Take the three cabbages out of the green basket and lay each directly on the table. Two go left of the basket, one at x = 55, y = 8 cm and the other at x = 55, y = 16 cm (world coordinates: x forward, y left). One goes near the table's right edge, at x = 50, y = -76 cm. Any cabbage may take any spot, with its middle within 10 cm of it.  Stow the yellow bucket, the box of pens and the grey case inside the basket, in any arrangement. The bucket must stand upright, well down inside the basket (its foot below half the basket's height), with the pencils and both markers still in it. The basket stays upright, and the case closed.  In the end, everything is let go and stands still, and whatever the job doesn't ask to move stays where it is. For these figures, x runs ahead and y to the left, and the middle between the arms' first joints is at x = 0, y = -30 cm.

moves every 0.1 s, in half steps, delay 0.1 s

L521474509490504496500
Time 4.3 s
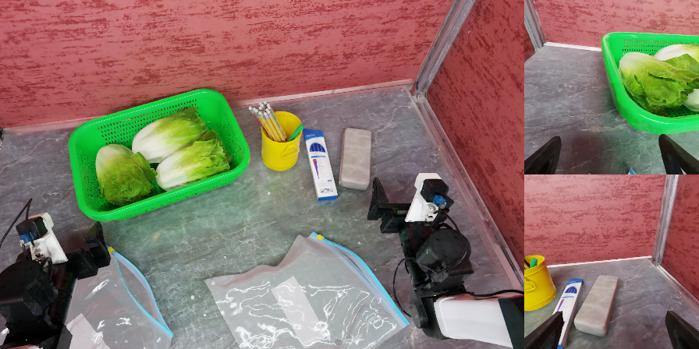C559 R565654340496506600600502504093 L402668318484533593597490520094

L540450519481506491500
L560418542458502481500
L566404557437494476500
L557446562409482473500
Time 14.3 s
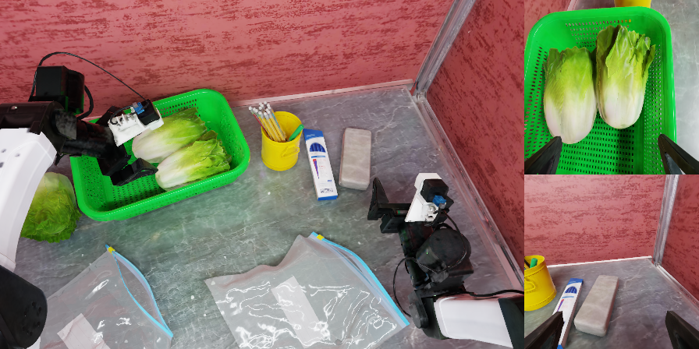C559 R565654340496506600600502504093 L438652356549579536539517410092

L540546517504528503500
L521536509500516500500
L508534499494506499500
L504532499494504499500
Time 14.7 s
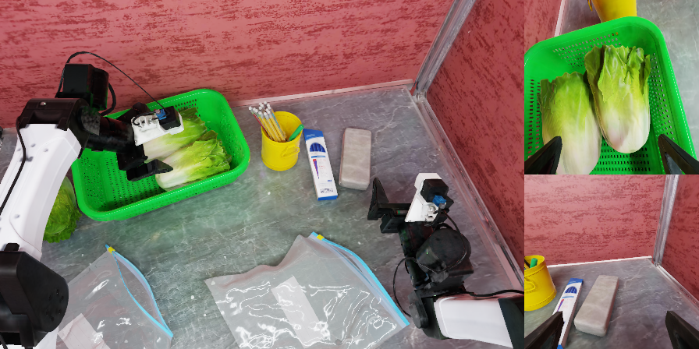C559 R565654340496506600600502504093 L445654360552579534524524406092

L502532500492502499500
L502532500492502497500
L502530500492500497500
L502524498494500499500
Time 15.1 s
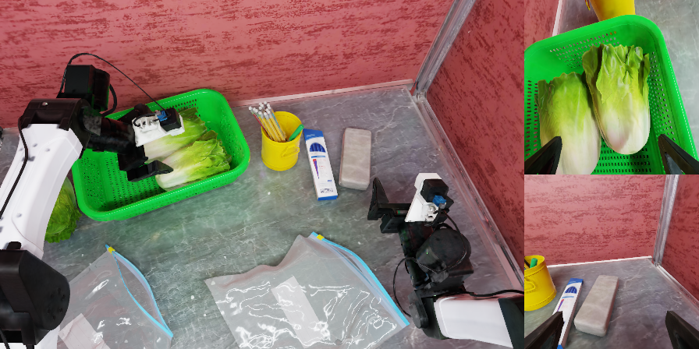C559 R565654340496506600600502504093 L445656360552579532523524406092

L502512498
L500506498
L500506500
L500506500
L500506498
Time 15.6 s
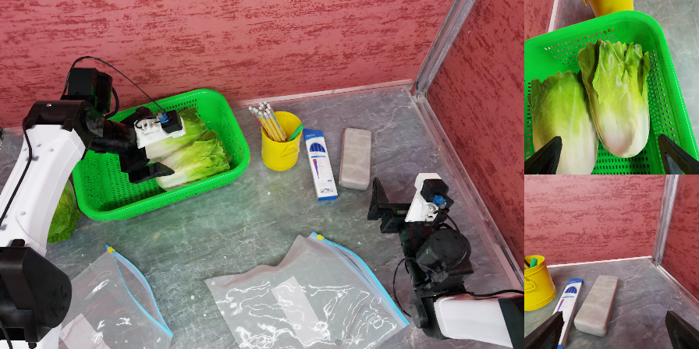C559 R565654340496506600600502504093 L445658360552579531523522405092

hold
hold
hold
hold
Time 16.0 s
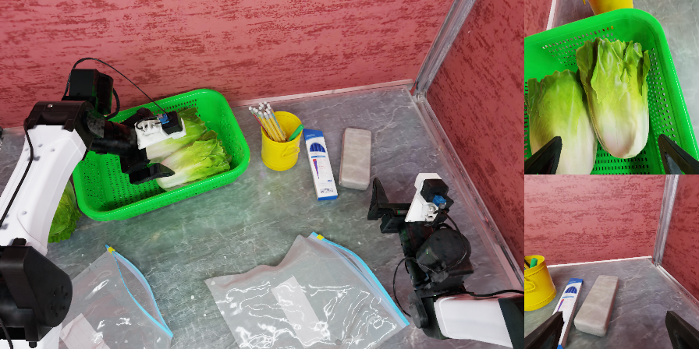C559 R565654340496506600600502504093 L445659359552579531523522405092

hold
L500496502
L500494502
L500494502
L513520510
L525546520
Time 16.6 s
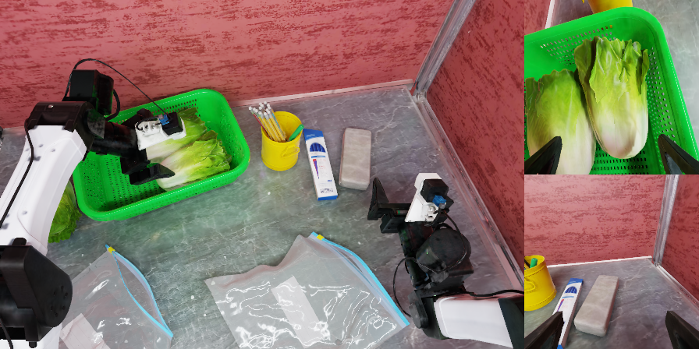C559 R565654340496506600600502504093 L445659359552580531523521405092

L536568526498500500500
L542582529
L536580528496496501500
L526564528
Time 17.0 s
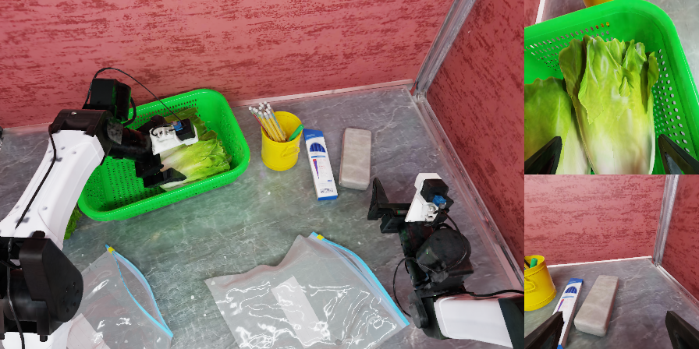C559 R565654340496506600600502504093 L452670362554580528522519404092

L518548527
L514542525501496504500
L507534519
L503522517
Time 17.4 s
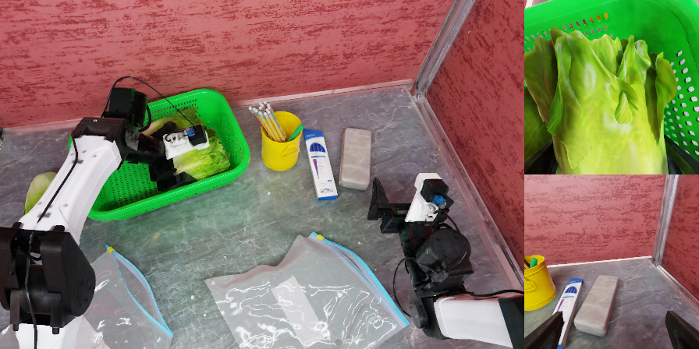C559 R565654340496506600600502504093 L455677364554580527522517404092

L498506514503496505460
L498500512506498503460
L498500512506498503460
L498502512504498503460
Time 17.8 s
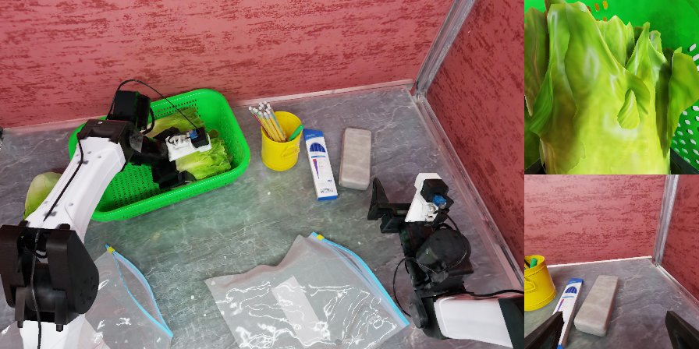C559 R565654340496506600600502504093 L455678365554580527523518404078

L496482512506498503460
L494460511506496501460
L488434510510494500490
L481414507512492498490
